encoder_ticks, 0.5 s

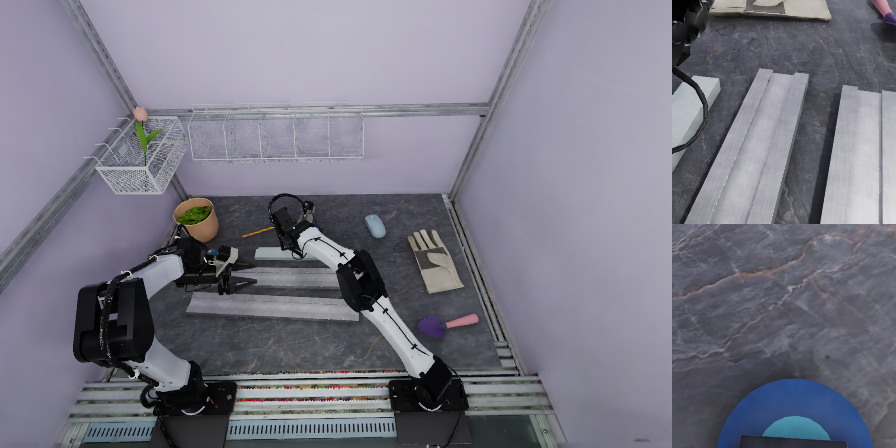R joints 42 154 138 -44 39 47, 525 28 49, 71 -20 -68, -28 -96 0, 80. L joints 7 93 53 -45 75 85, 289 174 157, 15 -96 -24, -99 -16 2, 51. Camera -123 -58 877, 63 -1 -77, -1 -100 0
2528,3799,3624,1548,2491,2581,80,2132,3105,2649,1539,2906,3009,51

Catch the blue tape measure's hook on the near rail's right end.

2512,3844,3659,1559,2478,2564,79,2132,3105,2649,1539,2906,3009,52
